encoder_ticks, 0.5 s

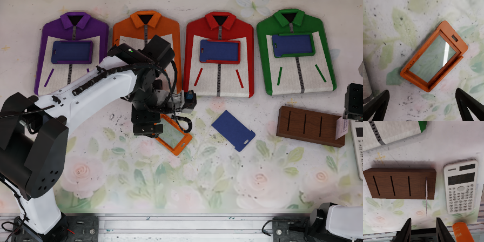R joints -17 88 69 -72 0 -6, 249 -380 129, 0 0 -100, -19 -98 0, 33. L joints -35 112 80 -59 11 53, 270 78 52, -13 -13 -98, -99 -4 14, 89. Camera 1 -2 872, 30 1 -95, 0 -100 -1
1855,3049,2838,1231,2046,1984,33,1651,3325,2955,1372,2175,2648,89

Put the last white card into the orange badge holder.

1855,3049,2838,1231,2046,1984,32,1659,3316,2956,1369,2194,1796,90
